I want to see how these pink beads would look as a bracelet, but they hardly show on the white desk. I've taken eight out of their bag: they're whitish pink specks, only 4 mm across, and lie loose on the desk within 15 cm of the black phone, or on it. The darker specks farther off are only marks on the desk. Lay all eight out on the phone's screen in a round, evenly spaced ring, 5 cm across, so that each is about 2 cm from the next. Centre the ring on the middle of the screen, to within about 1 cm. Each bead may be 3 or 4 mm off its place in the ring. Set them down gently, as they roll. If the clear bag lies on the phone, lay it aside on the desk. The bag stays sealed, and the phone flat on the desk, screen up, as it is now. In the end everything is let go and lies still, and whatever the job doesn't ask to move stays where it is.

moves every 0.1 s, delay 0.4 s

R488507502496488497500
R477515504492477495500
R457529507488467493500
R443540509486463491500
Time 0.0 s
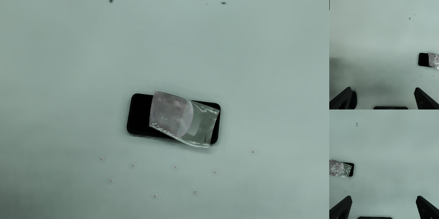C571 R568623306502590544600499499095 L431622311501590545600500498095

R431551510486462490500
R428555514489463490500
R428559518491465490500
R429561521492466491500
R431565523493465492500
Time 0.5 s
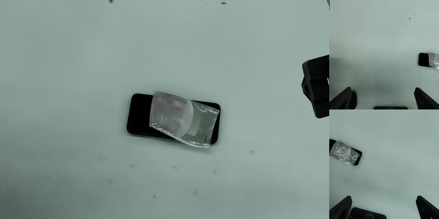C571 R552633307494595531594496533095 L431622311501590545600500498095

R433569522493465492500
R445568518493464493500
R455564515492463493500
R472548513497473496500
R482533512501484499500
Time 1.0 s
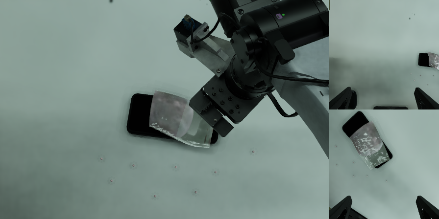C571 R521659310495600508566497575095 L431622311501590545600500498095

R491514510504492501500
R495506505503495501500
R498504501501497500500
R499504499
R500503498
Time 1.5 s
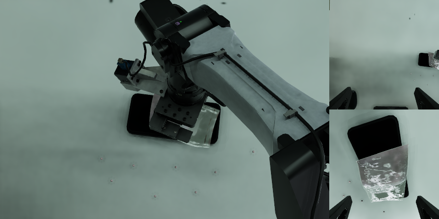C571 R507682313501600497538502593095 L431622311501590545600500498095

R500503497
R500503497
R500502497
R500502498
hold
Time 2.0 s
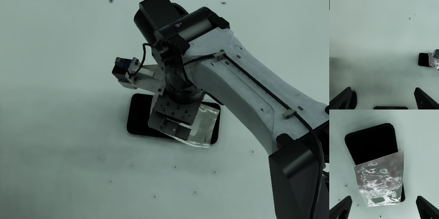C571 R506683314500600500536500593095 L431622311501590545600500498095

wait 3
R499503498
R498506496
R498512497
R498516500
R499517503
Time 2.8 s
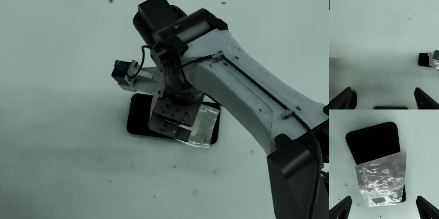C571 R506684314500600499535500594095 L431622311501590545600500498095

R498518504
R498513504
R498509505
R498503505
R498501505
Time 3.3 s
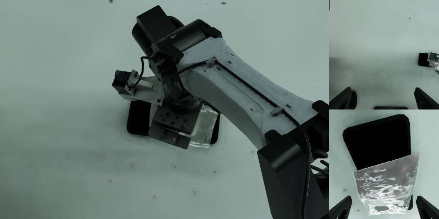C571 R507689312502600498534502594095 L431622311501590545600500498095

R498500504
R499500503
R499500502
R499499502
R500499502
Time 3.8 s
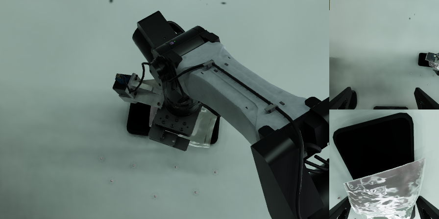C571 R506692312501600499534501594095 L431622311501590545600500498095

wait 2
R500499501500501500495
R500499501500500500495
R500499501500500500490
R500499501500500500490
R500499501500500500490
R500499501500500500490
R500499501500500500490
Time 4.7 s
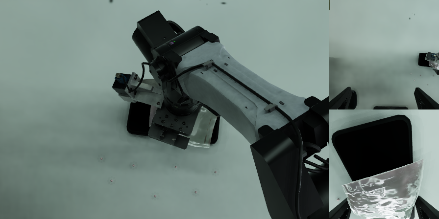C571 R506692313501600499534501594089 L431622311501590545600500498095

R500499501500500500495
R500499501500500500495
R500488501500500500495
R500477501500500500505
R513474505500505500500
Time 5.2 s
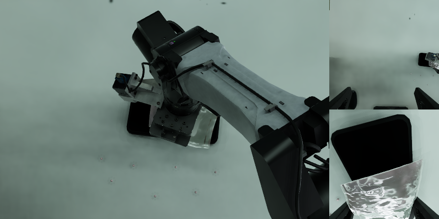C571 R506692313501600499534500594082 L431622311501590545600500498095

R528475507500509500500
R549480511500513500500
R563479515501515501500
R569483518503514501500
R570488516502512501500
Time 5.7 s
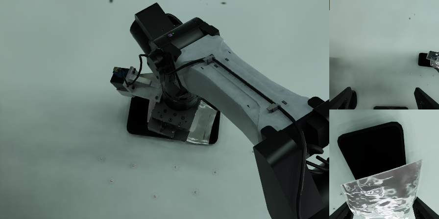C571 R506689314501600499534501594082 L431622311501590545600500498095

R564497512501510500500
R558502511501509500500
R544508508501509500500
R533515507501509500500
R516520504500510500500
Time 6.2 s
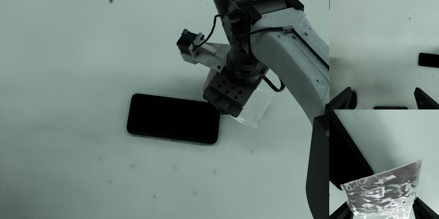C571 R533686324501600498557501582082 L431622311501590545600500498095

R506523501500511500500
R500522499500513500500
R499519499501515500500
R499514500501512500500
R499510499501507500500
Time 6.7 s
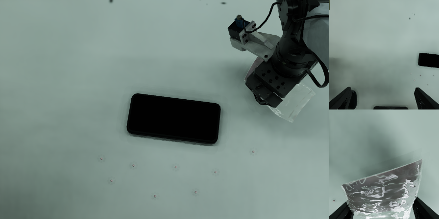C571 R549689327501600498570500572082 L431622311501590545600500498095

R499507499501504500500
R499506498
R500505497
R499505496
R499504496
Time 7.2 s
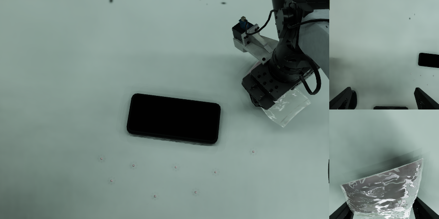C571 R550694328501600498578500562082 L431622311501590545600500498095

R499504496
R499503497
R499501498
R499500500
hold
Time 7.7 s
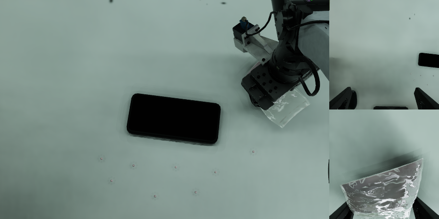C571 R550695328501600499579500561082 L431622311501590545600500498095

hold
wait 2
R500499500500499500514
R500499500500499500514
R500499500500500500509
hold
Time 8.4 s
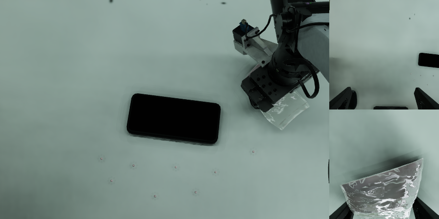C571 R550696327501600498580500561082 L431622311501590545600500498095

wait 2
R500489500
R500479500
R500467501
R500456503
R500462503
R500473501
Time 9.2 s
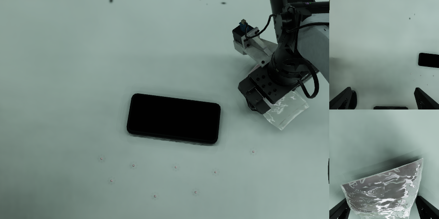C571 R549696327501600498579500561094 L431622311501590545600500498095

R500486498
R500492498
R500492501
R500492502
R500492503
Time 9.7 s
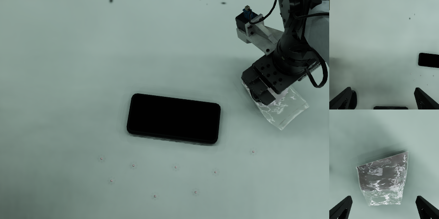C571 R549686328501600498579500561094 L431622311501590545600500498095

R500493503
R500494503
R500497502
hold
hold
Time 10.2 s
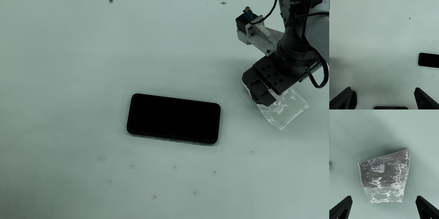C571 R549686327501600497579501561094 L431622311501590545600500498095

hold
R495500487500513500460
R490500474500526500460
R481495450499537501460
R475491436500544501460
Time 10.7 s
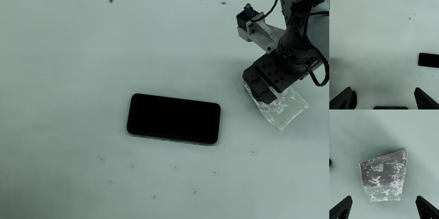C571 R549684328501600499579500561094 L431622311501590545600500498095

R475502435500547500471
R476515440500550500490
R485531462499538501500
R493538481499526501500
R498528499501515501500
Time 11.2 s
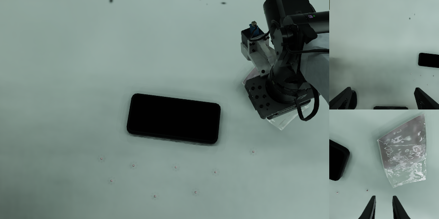C571 R543681311501600499594499534021 L431622311501590545600500498095

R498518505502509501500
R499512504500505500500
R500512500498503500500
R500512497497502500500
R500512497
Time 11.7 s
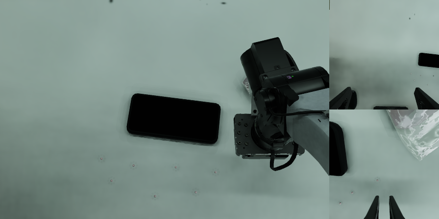C571 R539687298500600499600500499017 L431622311501590545600500498095

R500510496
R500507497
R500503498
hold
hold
